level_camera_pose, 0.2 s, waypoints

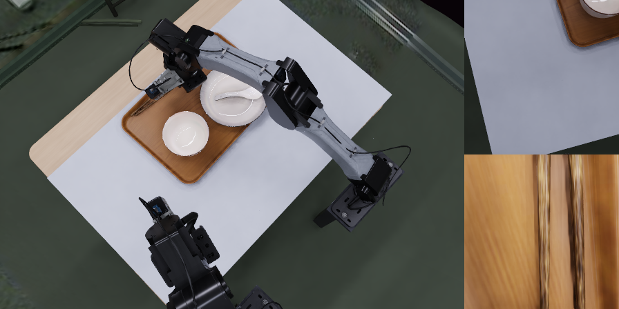R -137 1157 509, -23 97 7, -61 -20 77, 4. L -100 883 69, -24 88 41, 86 -1 52, 28. Camera 1175, 0 97 26, 100 0 0
R466789377477597507439480577004 L475721267476588541586499552028

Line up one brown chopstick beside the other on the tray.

R464785376475597508437478574000 L475721267476588541586499551028
